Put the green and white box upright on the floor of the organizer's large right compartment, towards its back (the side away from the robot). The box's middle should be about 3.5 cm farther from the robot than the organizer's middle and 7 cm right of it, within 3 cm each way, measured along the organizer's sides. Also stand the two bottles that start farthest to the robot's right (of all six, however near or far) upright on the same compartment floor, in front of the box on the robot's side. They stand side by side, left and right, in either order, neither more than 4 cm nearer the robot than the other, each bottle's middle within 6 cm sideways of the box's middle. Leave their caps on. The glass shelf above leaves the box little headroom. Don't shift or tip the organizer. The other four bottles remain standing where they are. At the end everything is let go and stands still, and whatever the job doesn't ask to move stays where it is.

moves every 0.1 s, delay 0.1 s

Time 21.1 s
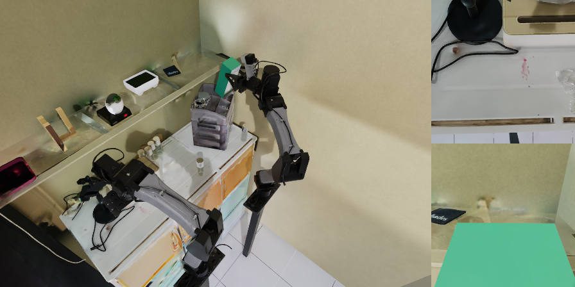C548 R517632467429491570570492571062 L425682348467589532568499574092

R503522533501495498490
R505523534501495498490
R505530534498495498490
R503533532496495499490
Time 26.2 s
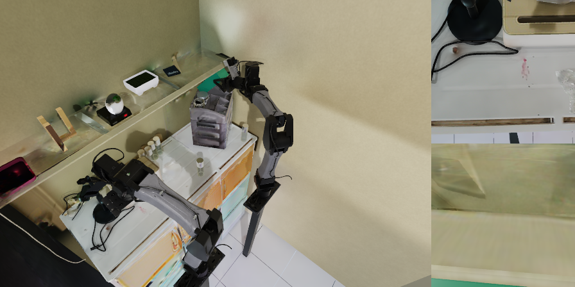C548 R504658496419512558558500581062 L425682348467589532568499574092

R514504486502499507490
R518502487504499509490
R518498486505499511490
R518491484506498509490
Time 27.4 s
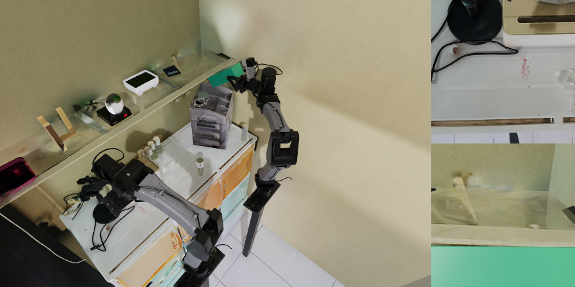C548 R520645484425493566567497575062 L425682348467589532568499574092

R508499470488508495490
R505509477487507495490
R503516486487506496490
R500519488487504497490
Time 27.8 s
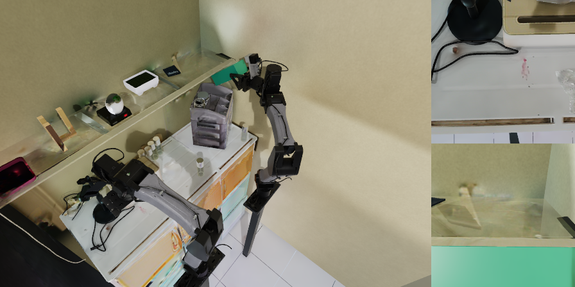C548 R522637474430496571571497570062 L425682348467589532568499574092

R499517489489503497490
R499513487491503497490
R499508486494502497490
R499506485495502497490
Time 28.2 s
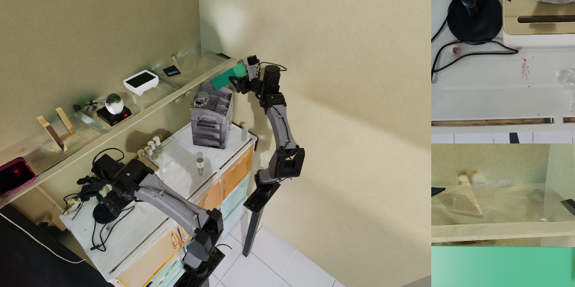C548 R521640471432502573573501568062 L425682348467589532568499574092

R499505486495502498490
R499506486495502498490
R500507489496501498490
R501507492496501498490
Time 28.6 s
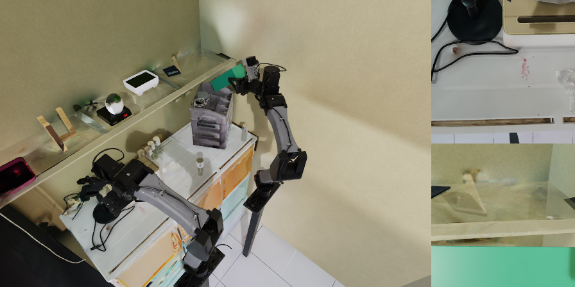C548 R521639469432503573573500568062 L425682348467589532568499574092

R501507495496501498490
R501508496496501498490
R500507496496501498490
R500507495496500498490
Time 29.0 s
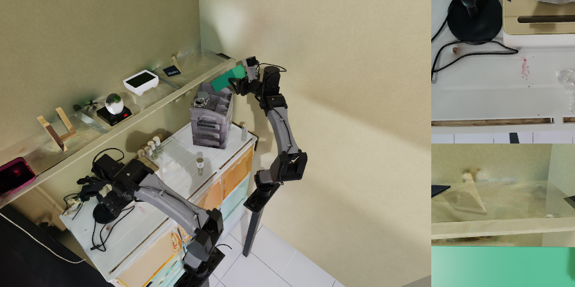C548 R521640468433504574574501567062 L425682348467589532568499574092

R500506495497500499490
R501504496
R500502498
hold
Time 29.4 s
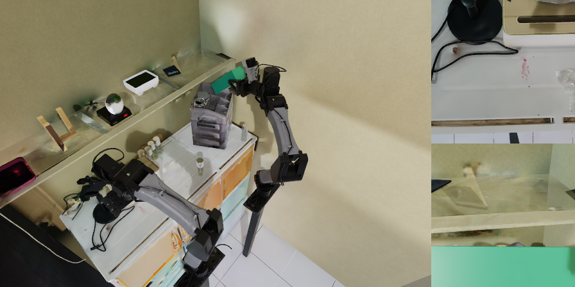C548 R521641467433506574574501567062 L425682348467589532568499574092

R500502501
R500502501
R500502501
R500502501
R500501501
R500501501
R500501501
R500502501
R500501501
R500501501
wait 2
R499501501
R499501501
R500501501
hold
R500509495495503497490
R501516489490505494490
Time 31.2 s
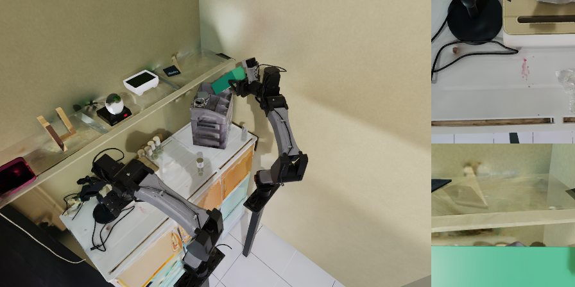C548 R521641467433506574574502567062 L425682348467589532568499574092

R498517475486507491490
R498511461486508489490
R501501460490508490490
R503497458493506490490
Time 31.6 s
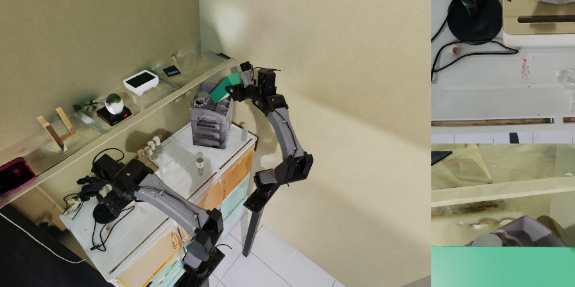C548 R517646460435521573576505565062 L425682348467589532568499574092

R503499460492506490490
R500503464491505490490
R500506464490505490490
R502509466489507490490
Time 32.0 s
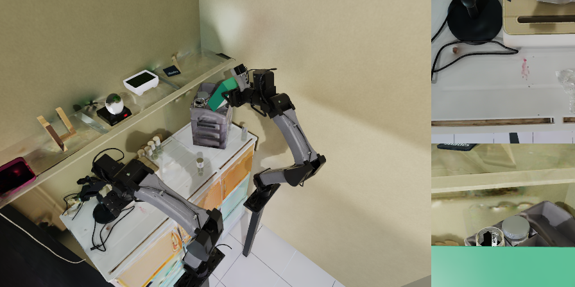C548 R513644446436530570574501567062 L425682348467589532568499574092

R498516470487509489490
R497522476486511489490
R494532488485517489490
R491540496485521488490
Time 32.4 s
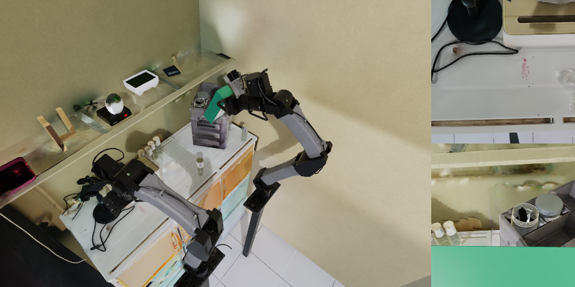C548 R507645432435542564571502571062 L425682348467589532568499574092

R499530503489520491490
R500527507492521494490
R499527508493522496490
R499522505495519497490
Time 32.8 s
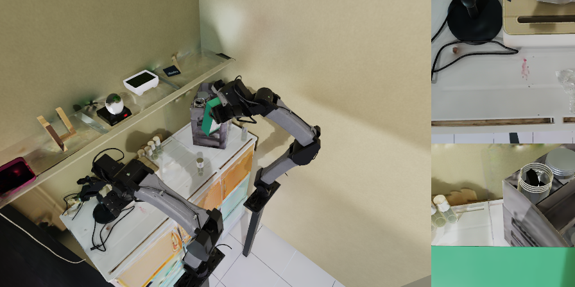C548 R500657430449557565580504560062 L425682348467589532568499574092

R493533506493520494490
R492541509493523492490
R496537508494520492490
R497540508495522492490
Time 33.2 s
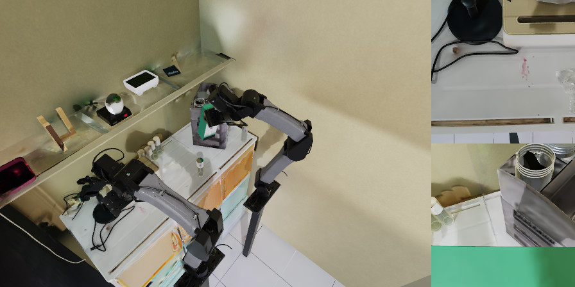C548 R495664431458563566587508549062 L425682348467589532568499574092

R498540508496523493490
R501534508497521493490
R500539508497522492490
R501540508497523492490
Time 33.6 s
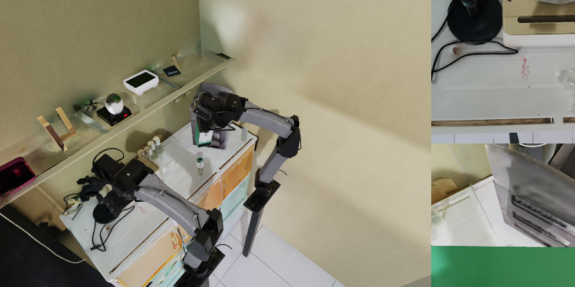C548 R489676432471569566595510531062 L425682348467589532568499574092

R505534506499520491490
R504538505499521490490
R505540505499523490490
R508535505500520490490
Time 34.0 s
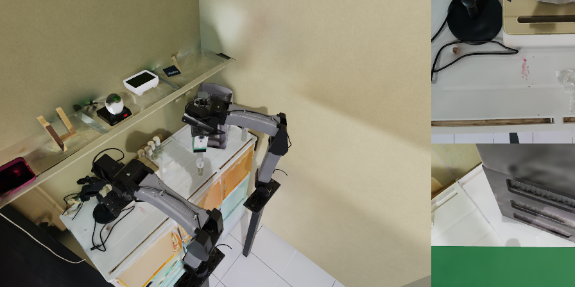C548 R484685432481573565598512516062 L425682348467589532568499574092

R507537505501520490490
R508533504501518491490
R509532504502517490490
R510531504503513488490
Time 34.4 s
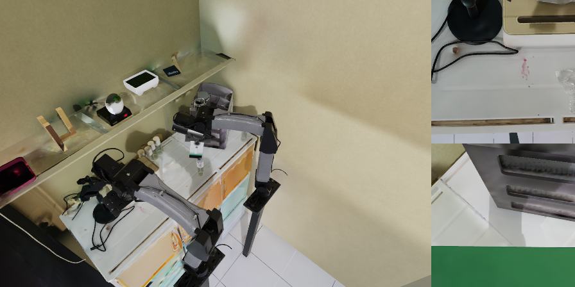C548 R480695433492577564599513498062 L425682348467589532568499574092

R512526503503510488490
R513522503504507488490
R514519503504506488490
R513517503504505488490
